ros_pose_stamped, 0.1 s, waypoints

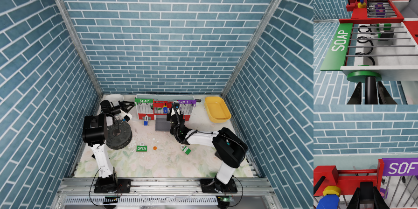R 423 -63 209, 100 -4 -8, -4 -100 0, 20. L 479 225 173, 43 -90 0, 0 0 -100, 25. Camera -126 60 893, 64 -1 -77, 0 -100 1
right_pose: {position: {x: 0.4227, y: -0.0631, z: 0.2085}, orientation: {x: 0.736, y: -0.014, z: 0.677, w: 0.013}}
right_gripper: {position: 0.0199}
left_pose: {position: {x: 0.4786, y: 0.2247, z: 0.1735}, orientation: {x: -0.156, y: 0.690, z: -0.690, w: 0.157}}
left_gripper: {position: 0.0253}

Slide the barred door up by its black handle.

right_pose: {position: {x: 0.4227, y: -0.0631, z: 0.2385}, orientation: {x: 0.735, y: -0.014, z: 0.678, w: 0.015}}
right_gripper: {position: 0.0000}
left_pose: {position: {x: 0.4783, y: 0.2248, z: 0.1739}, orientation: {x: -0.154, y: 0.690, z: -0.690, w: 0.155}}
left_gripper: {position: 0.0250}
